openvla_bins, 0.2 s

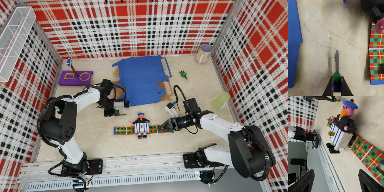R 99 167 814, -88 33 35, 40 10 91, 75. L -156 105 911, 35 53 77, 5 81 -58, 13. Camera 874, 0 -52 -86

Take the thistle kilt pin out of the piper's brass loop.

132 128 128 152 118 118 205 128 132 134 129 128 128 0
